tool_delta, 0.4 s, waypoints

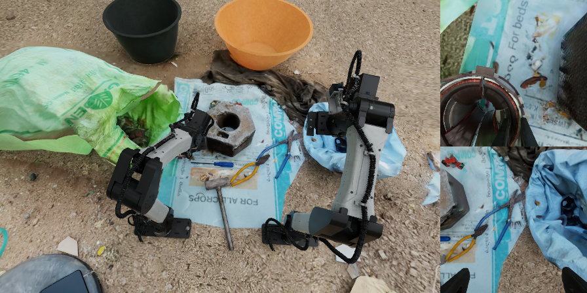R 334 593 413, 4 88 46, 100 -1 -6, 94. L -99 825 481, -13 90 42, 98 5 19, 13. Camera 894, 2 87 50, 100 -2 0

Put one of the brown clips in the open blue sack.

R500500500 L494521494498497494497
